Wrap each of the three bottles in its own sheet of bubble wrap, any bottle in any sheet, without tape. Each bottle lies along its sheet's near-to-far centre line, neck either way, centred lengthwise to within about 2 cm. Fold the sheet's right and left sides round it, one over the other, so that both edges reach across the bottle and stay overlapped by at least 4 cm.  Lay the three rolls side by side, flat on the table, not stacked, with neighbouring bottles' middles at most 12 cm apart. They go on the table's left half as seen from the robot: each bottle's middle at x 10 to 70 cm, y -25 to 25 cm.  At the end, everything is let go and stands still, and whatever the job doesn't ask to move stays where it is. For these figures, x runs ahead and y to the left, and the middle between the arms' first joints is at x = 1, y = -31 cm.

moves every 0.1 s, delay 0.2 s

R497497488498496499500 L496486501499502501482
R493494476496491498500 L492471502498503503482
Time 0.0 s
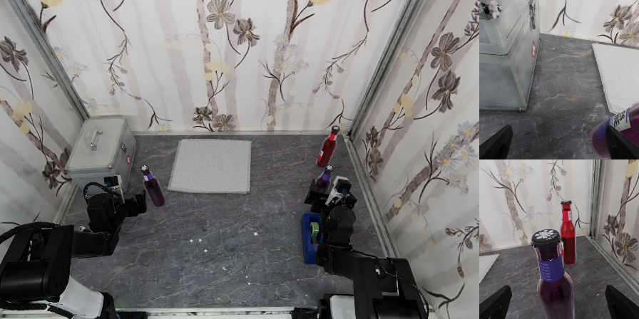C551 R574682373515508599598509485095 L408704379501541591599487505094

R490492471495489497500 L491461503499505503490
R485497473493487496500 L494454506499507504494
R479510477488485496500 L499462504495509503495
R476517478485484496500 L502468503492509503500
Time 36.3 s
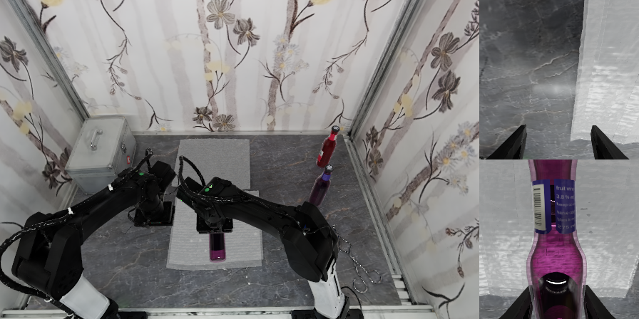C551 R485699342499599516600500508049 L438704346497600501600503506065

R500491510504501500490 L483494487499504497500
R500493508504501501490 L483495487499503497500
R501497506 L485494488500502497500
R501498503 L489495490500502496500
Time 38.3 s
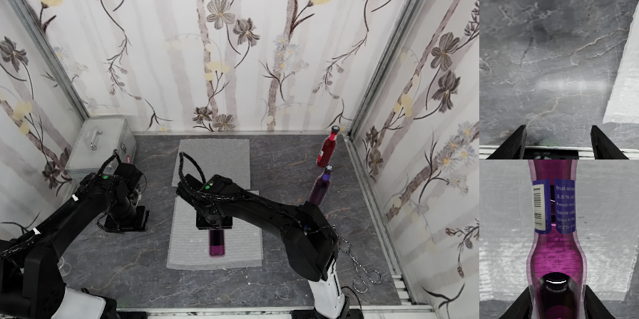C551 R485697345499598519600500506049 L423700340499600500600501505065

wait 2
R498514503495500500490
R495528506490500499490
R492542508485500499490
R488553509482500498490
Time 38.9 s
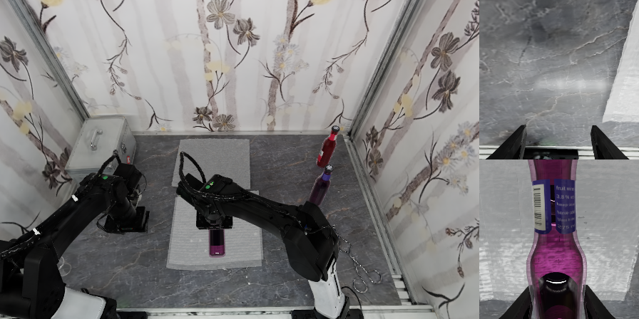C551 R485697345498598519600501506049 L423700339499600499600501505065

R487555505483499499490
R487550501485498500490
R489532497489497501514
R490517496492497502505
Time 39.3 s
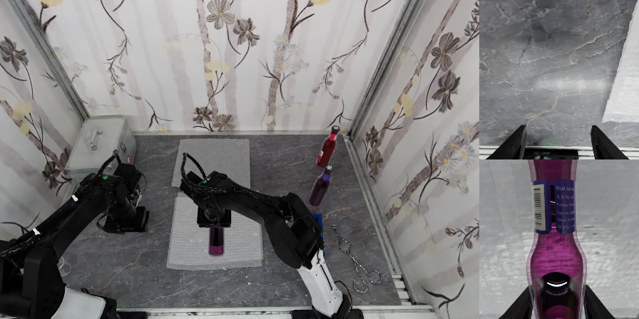C551 R484710349501600507600499503049 L423700339499600499600501505065

R492509496494498501522
R497513493493498499515
R500501485493498498514
R503491477493498497500
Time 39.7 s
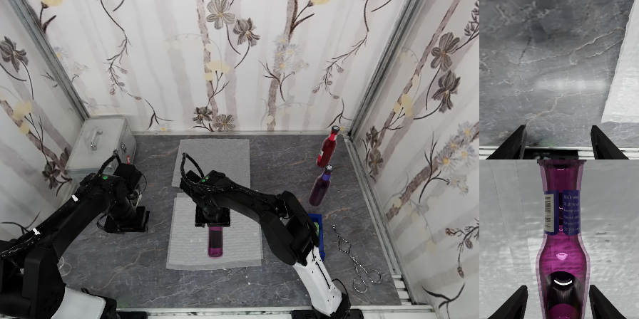C551 R481711351497600505600502504067 L423700339499600500600501505065

R504487475493499497500
R510481474493499497500 L514504500
R514482472493499497500 L528509500
R516489474493499497500 L532510500
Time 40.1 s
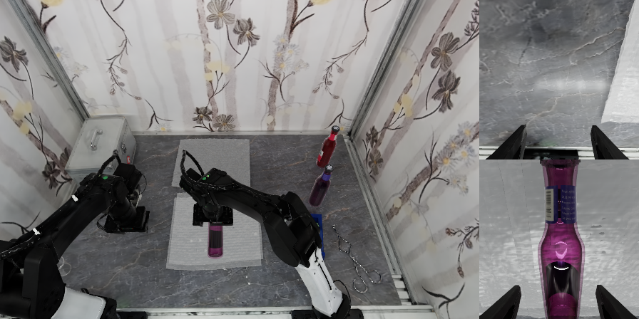C551 R482706349497600505600503504075 L423700340499600500600501505065

R528500474492499496500 L536514501
R539511476491499494500 L536517502499496500500
R539517479491499494500 L533517502498496500500
R540519487492499496492 L535516502499497500500
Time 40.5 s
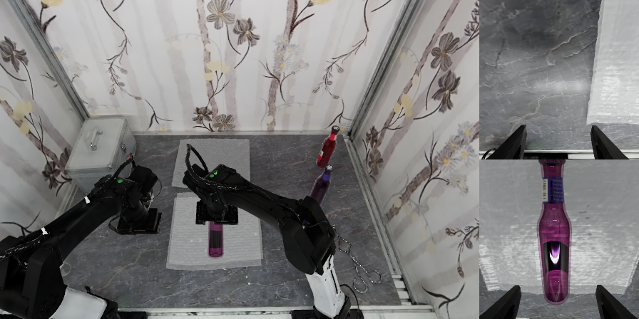C551 R487697345495600506600505505075 L433702339500600501600500502065

R538520491493499498492 L534515502499496501500
R537521491493498498495 L534514503499496501500
R524519491494497498500 L525510504500497500500
R518519492494497498495 L515504507501496499500
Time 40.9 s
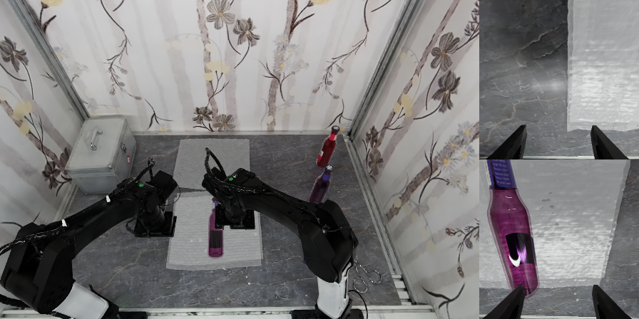C551 R501699342498600504600502503068 L443707338499600500600501502065

R515520492494497498495 L508501506501497499500
R517521491493497498500 L506500505
R517520492493498498500 L505500504
R514518492493498498500 L505500504
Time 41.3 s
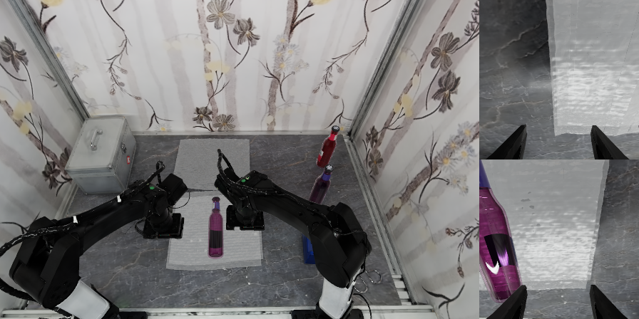C551 R507700343498600504600502503063 L448708339500600500600500503065

R511517491493497499500 L504501503
R510517490493497498500 L502501501
R510518490493498498500
R510517490493498498500
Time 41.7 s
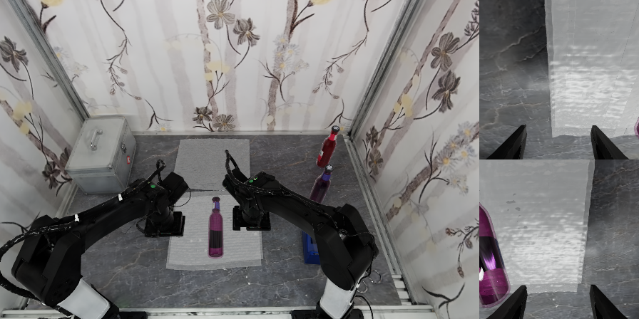C551 R511701343498600505600502503063 L448708340500600500600500505065

R509517490493498498500
R506516490493498498500
R503515490493498498500
R502515490492498498500
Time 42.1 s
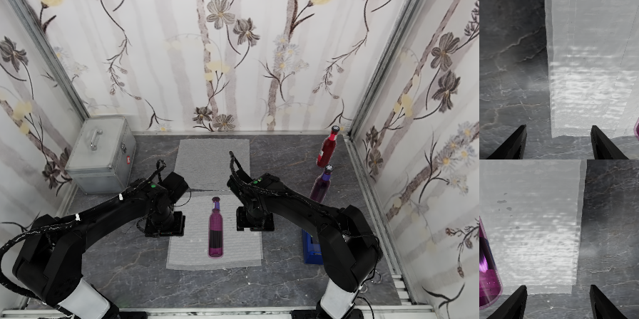C551 R514702343498600505600502504063 L448708340500600500600500505065

R503515490492498498500
R503514489492498498500
R503514490492499498500
R502512492494499498500
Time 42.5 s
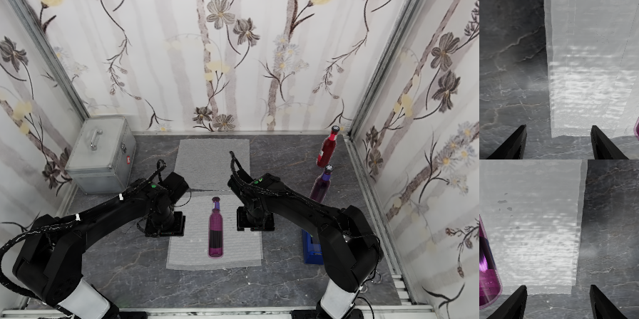C551 R514703343497600505600503505063 L448708340500600500600500505065

R502510494495500498500
R502506496497500498500
R501502498
hold
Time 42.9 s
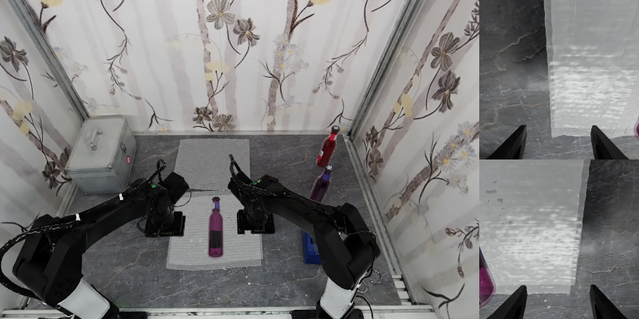C551 R514706341499600500600501505063 L448708340500600500600500505065

hold
hold
R498514501500501501500 L504515501
R497528501 L508529501
R497536500500502501500 L509537501
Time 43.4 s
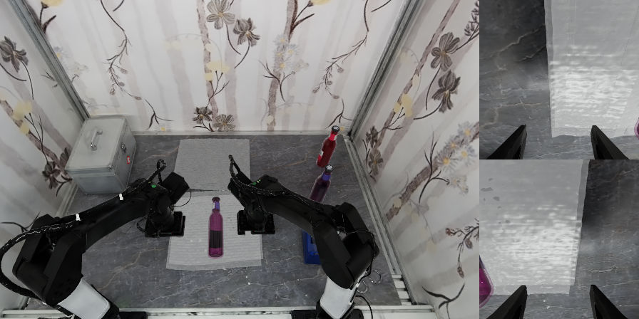C551 R515706341499600499600501505063 L448708340500600500600500505065

R495534503 L505538499
R492527507503502503500 L503532502502498498500
R491520509504502504500 L503524504503498497500
R493516508504502503500 L502520504502499498500
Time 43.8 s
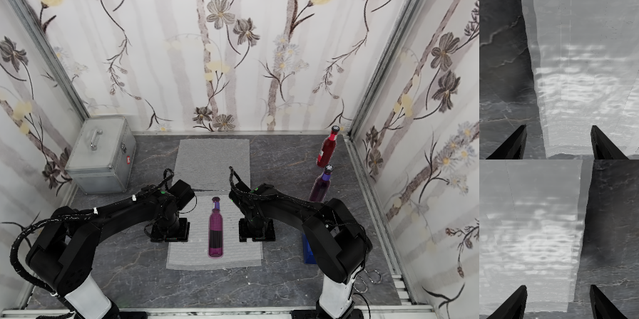C551 R516717339502600495600499505063 L450718339498600497600502504065

R494509506503501503500 L501513503
R495508505503501502500 L500510501
R495508505503501502500 L499510500501499500490
R495508505503501502500 L499510499500499500490
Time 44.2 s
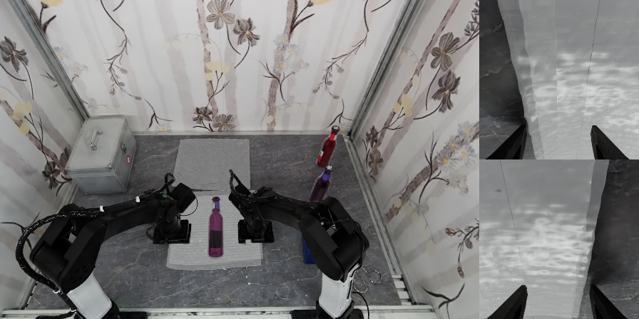C551 R516720340500600496600500505063 L451722340500600499600500504065

R495508505503502502500 L498509498500499501490
R496508505502502502500 L496509497499499501495
R496508505502502502500 L496509497499499502493
R496507505502502502500 L496509497499499502495
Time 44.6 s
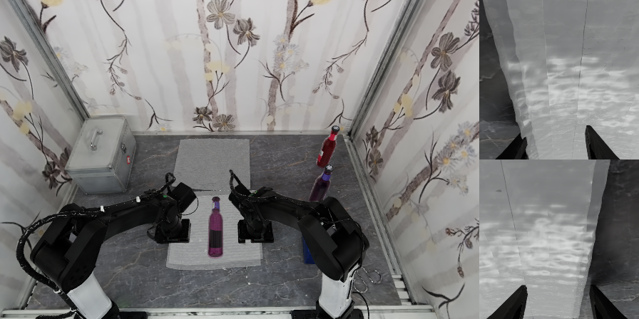C551 R515720340500600496600500505063 L453722341502600500600498504053

R495507504503501501494 L497508497499499505493
R495507504502501501494 L497508496499499508495
R496507505502501501491 L498507497499499513494
R498507505503502500494 L498506497499498516500
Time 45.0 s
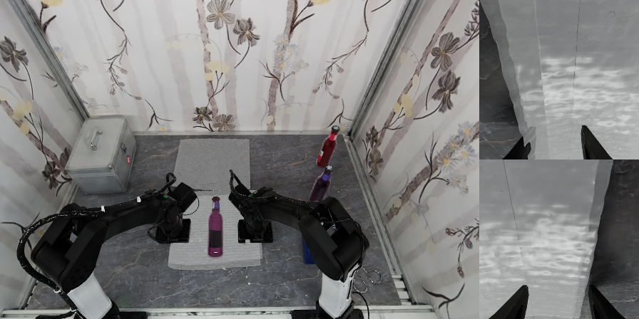C551 R515720340499600496600502505059 L454722341502600500600498504044

R497507505503502500492 L498507497499498513500
R496507504503501500495 L496508496499498509500
R494507504502501498492 L493508497499502502508
R493507504502501495494 L491508498499506498508
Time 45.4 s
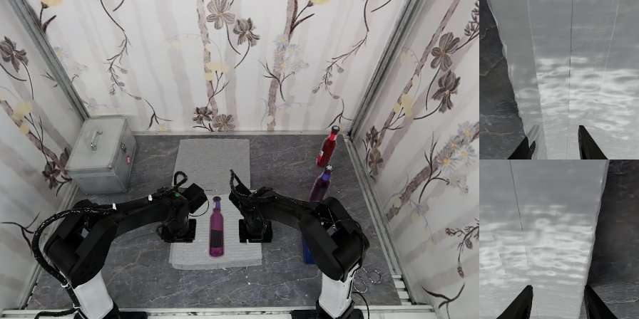C551 R515720340498600497600502504050 L455721341492600501600508503040

R492506504502501490493 L493508498498510494505
R491505504503501486500 L497509497498513491500
R491506503503501489500 L499509496498506491496
R494507503503501493500 L500509494498497492500
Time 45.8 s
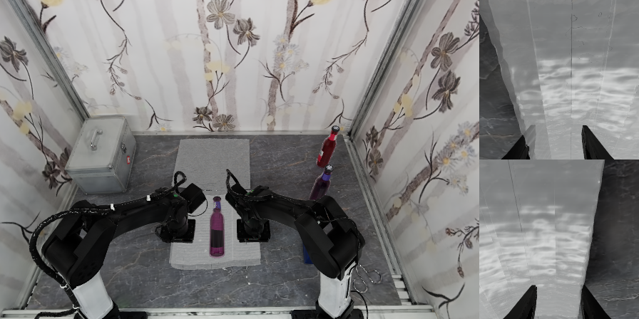C551 R513719340503600496600497504042 L455722341495600501600505499047

R499507502502505499508 L499507493499489493489
R501506501502509504508 L498505492499483493491
R499507501502513508505 L497503493499482495486
R496508500502515511500 L495501494498482498490
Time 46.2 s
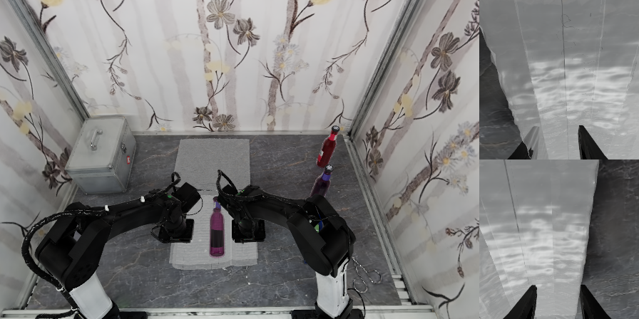C551 R512719340509600498600491504046 L456722341504600501600496500037

R495508502501506511495 L494500495498493500477
R494507503501496509495 L493499495498504500482
R495505504501488508489 L491500495498508500480
R497503505501482508492 L489504495498507500487
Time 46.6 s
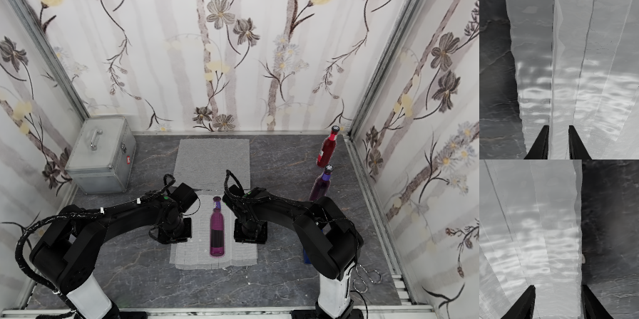C551 R512720340500600498600500495045 L455721341506600503599494512016

R498501504502482506486 L489505495498504501490
R499500503502482503491 L487506495498502503493
R502498501502494501478 L486504495498502504494
R505497500502505500482 L486501495498502504495
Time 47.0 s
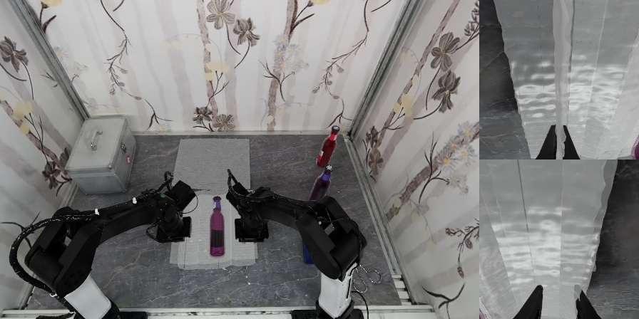C551 R510720340493600496599508509029 L456719341510599502599490506006

R509498501502509499481 L486501495498502504495
R510498501501510499491 L486502495498501505495
R509498501501506499500 L486502494499501505495
R507498501502503499500 L487502495499501505496
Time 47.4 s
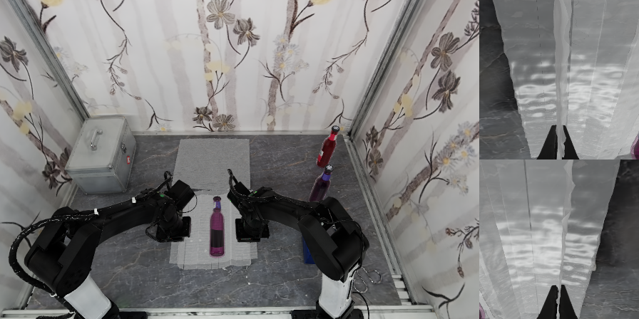C551 R511719340491600497599509507003 L456719341511599501599489505005

R506495501 L486503494499501505496
R506492501 L486503494499501505496
R505491501 L486503494499501505496
R505492502 L486503494499501505496
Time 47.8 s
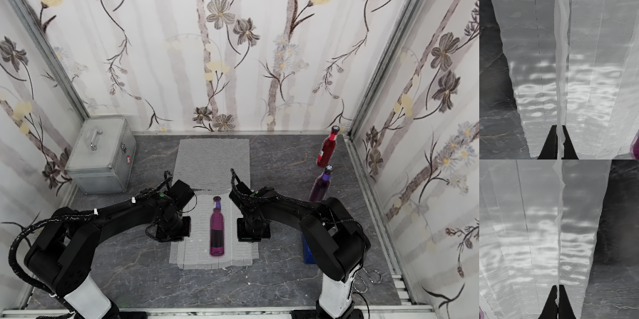C551 R512719340491600497599509505002 L456719341511599501599489505004

R504492502 L486503494498501505496
R503492502 L486503494498501505496
R503492502 L486503494498501505496
R503492502 L486504494498501505497
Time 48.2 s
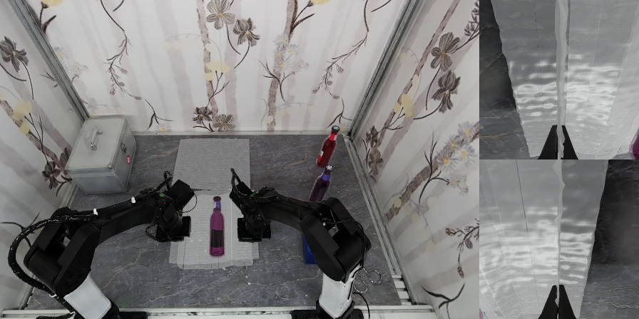C551 R512719340492600497600508504002 L456719341511599501599489505004

R502493502 L486504494498501505497
R501496502 L486504494498500505497
R500499502 L486504494498500505497
R500500503 L486504494498500505497
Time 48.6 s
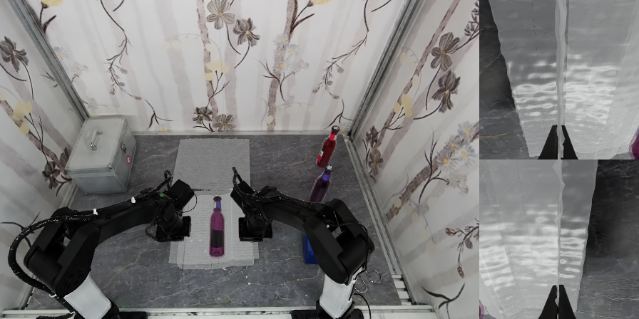C551 R513717340492600497600509504002 L456719341511599501599489504004

R500500503 L486504494498500505497
R499500503 L486504494498500505497
R499500503 L486504494498500505497
R499500503 L486504494498500505497
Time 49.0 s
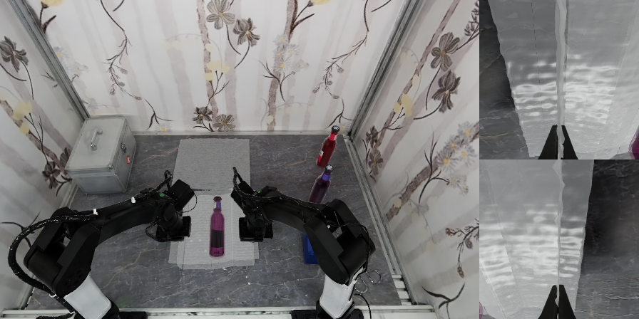C551 R513717340492600497600508504002 L456719341511599501599489504004

R499500503 L486504494498500505497
R498499503 L486504494498500505497
R498499503 L486504494498500505497
R498499503 L486504494498500505497
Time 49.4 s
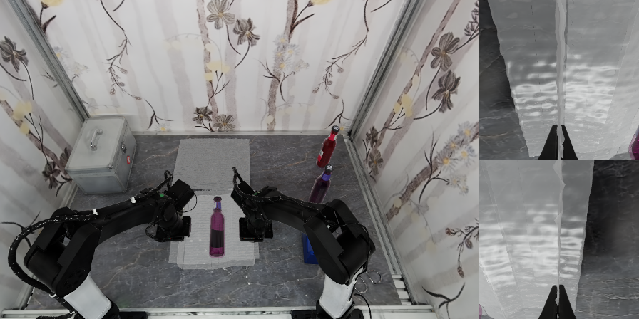C551 R514717340493600497600508503002 L456719341511599501599489504003

R499499503 L485504494498500505497
R498499503 L486504494498500505497
R498499503 L485504494498500505497
R498499502 L485504494498500505497
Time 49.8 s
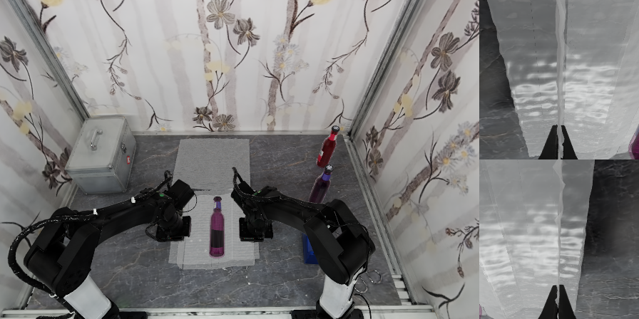C551 R514717340493600497600508503002 L456718341512599501599488504003

R499500502 L485504494498500505497
R499500502 L485504494498500506497
R499500502 L485504494498500506497
R499499502 L485505494498500506497
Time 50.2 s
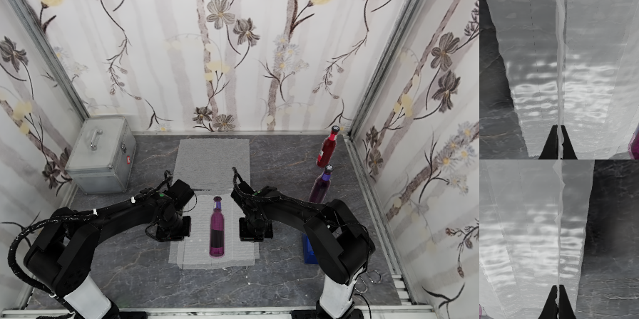C551 R514717340493600497600508503002 L456718341512599501599488504003

R491487502501500498499 L488505494498500500497
R484474501501499495499 L490506494499500495497
R480466501501499494499 L491506494499500492497
R474466499500499494499 L494507494499501490497
R477473496498501493499 L496507494499502488497
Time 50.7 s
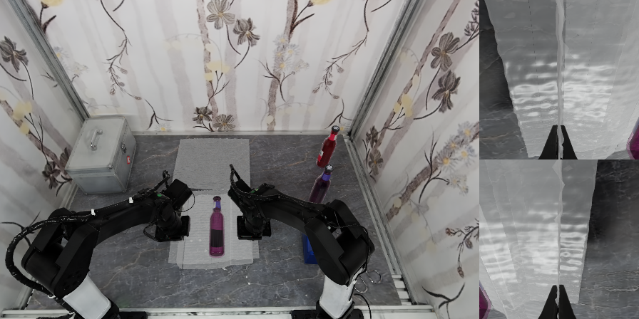C551 R510712341493600499600507505002 L456718341516599502599484505003

R479480496497502492499 L498507494499503487497
R474489495497502493499 L499506493499503486497
R470495495497502493499 L499506493499503485497
R472501495497502493499 L499506493499503486497
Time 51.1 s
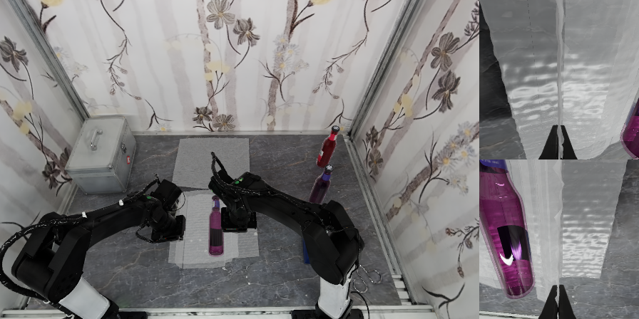C551 R499701341493600501600507506002 L455718342528596502596471506003

R471511495497502494499 L499505493500503484497
R471519495497502494499 L499504493500503482497
R479520495497502494499 L499504492500503485497
R488517496497502494523 L500503492500503484497
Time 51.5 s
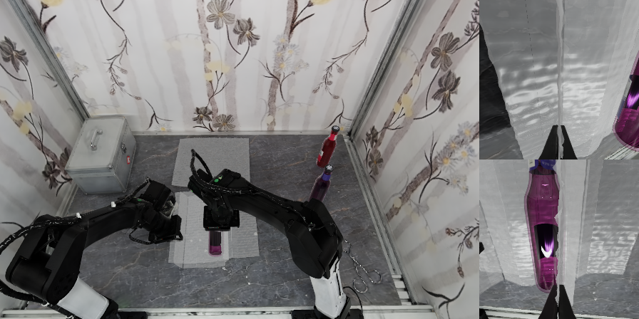C551 R487699341494600501600506506002 L455719342543590503590457506003

R499512496497501494523 L500502492500503482497
R498509495496501495539 L500502493500503479498
R495511491494501495523 L501501493501503477498
R487513488493500495512 L502501493500503483498
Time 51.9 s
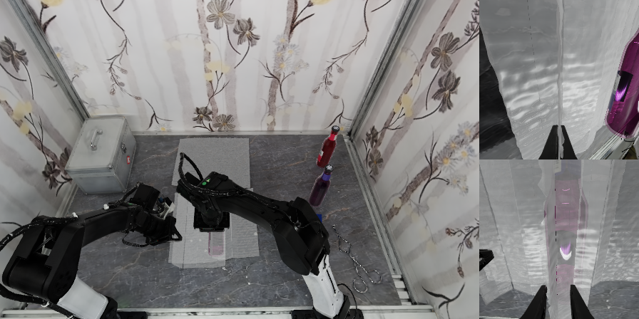C551 R481701342495600504600505505029 L455719342558581504581442506003

R482513485492500494500 L503500493500503489498
R477511484492500494500 L503499493500503494498
R476510483492500493500 L502499493500502496498
R487515483491501492500 L502500493500502497498
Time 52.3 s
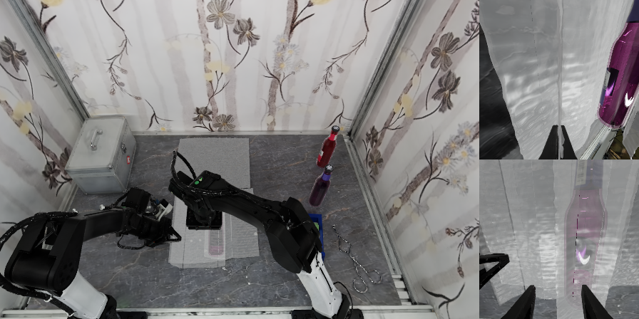C551 R474701344493600506600507505046 L455719342569572504572431505003

R497521482491501491500 L502500493500502497498
R509532482490501491500 L501500494500502497498
R512539484491501491500 L501500495
R512545485491500492500 L500500497
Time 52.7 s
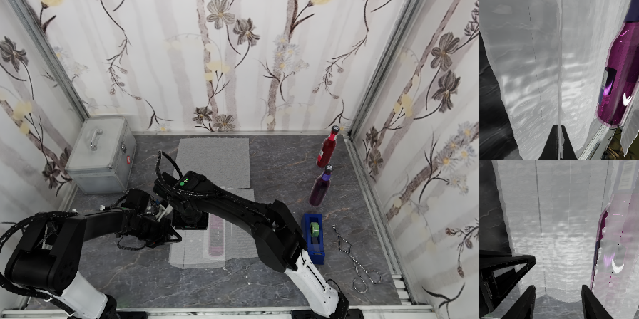C551 R466701343492599506600507505046 L455719341571571503571429504003

R512546486492500493500
R512538487493500494500
R515530488493500495500
R514520489493500495500
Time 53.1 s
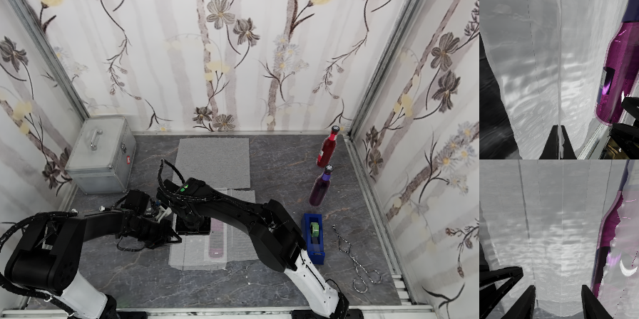C551 R468709342495600505600504505046 L455719340572570503569428504002

R514512490494500496500
R508501489494500497500
R505494489494500496500
R505486489494500496500
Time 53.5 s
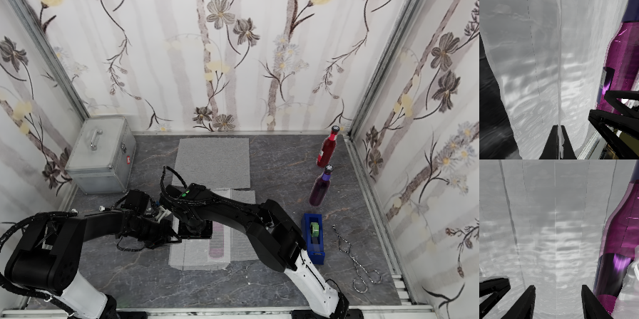C551 R469714341496600504600503505046 L455719340572570503569428503002

R504482489494500496500
R509486488493500495500
R512491486492500493500
R513495485492500493500
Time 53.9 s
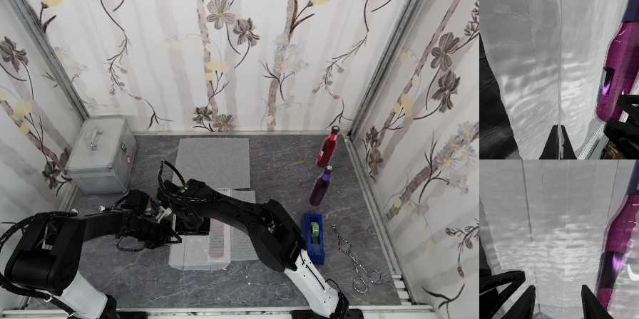C551 R467708343493600506600506505046 L455719340572570503569428503002

R512496486492500493500
R511498486492500493500
R511498486492500494500
R510500486492500494500
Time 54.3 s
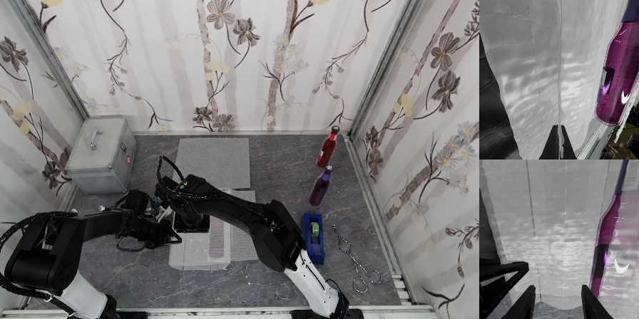C551 R467704343494600505600506505046 L455719340572570503569428503002

R511505485492500493500
R510506486492500493500
R510508487492500494500
R510510487492500494500
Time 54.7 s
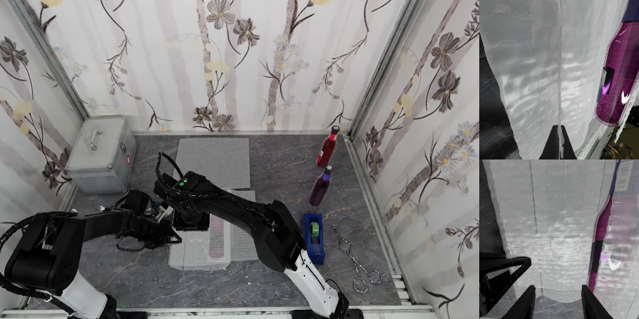C551 R467701343494600505600506505046 L455719340572570503569428503002

R510511486492500494500
R510511486492500494500
R509511487493500494500
R506510489494500495500
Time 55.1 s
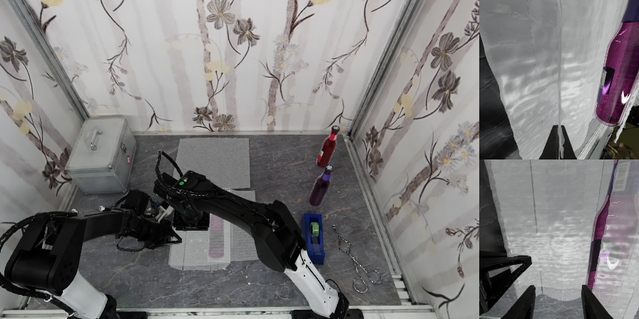C551 R467701342495600505600505505046 L455719340572570502569428503002

R504508492495500497500
R501503495497500499500
R499499497
R498498499
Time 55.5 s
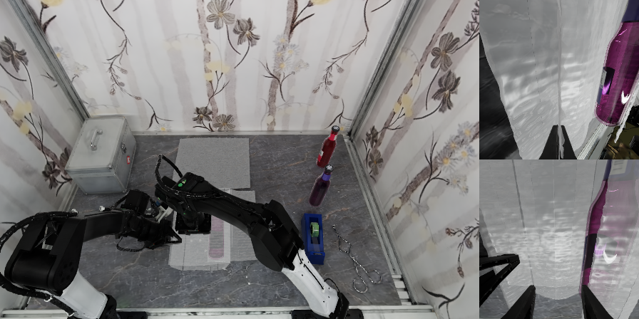C551 R470704340500600499600500505046 L455719340572569502569428503002

R498498500
R498498501
R498498501
R498498501
R499498501
R499498501
R499498501
R499498501
R499498501
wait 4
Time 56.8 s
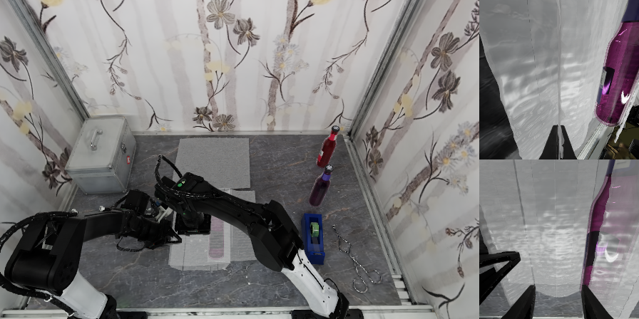C551 R469703339499600499600501505046 L455719340572569502569428503002

R515496501500500500483
R530492501500500500483
R543488501500500500490
R548484505501500501485
R547485509502500503485
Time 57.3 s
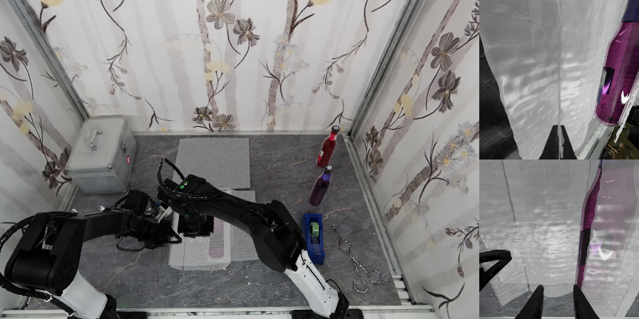C551 R474704338502600497600498505030 L455719340572569502569428503002

R546491507502499502492
R532497504501498502500
R531503503501497501491
R534508504501497502491
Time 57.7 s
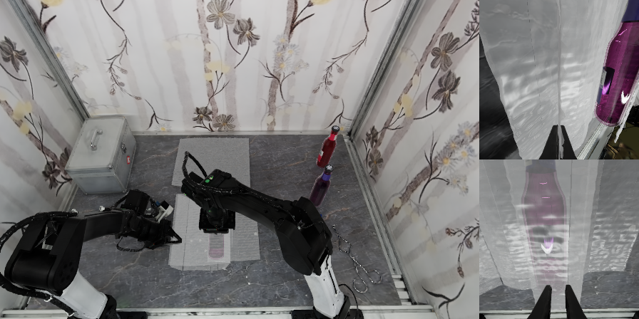C551 R489700339501600497600499502015 L455719340572569502569428503002

R537510503501497501500
R529519505501498502496
R515529505502498502500
R506528504502497502500
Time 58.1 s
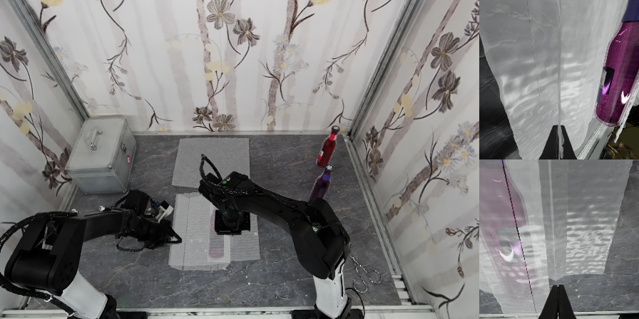C551 R499703339502600497600498502001 L455719340572569502569428503002

R497525503502497502500
R489522505502498502500
R483520502
R479518498
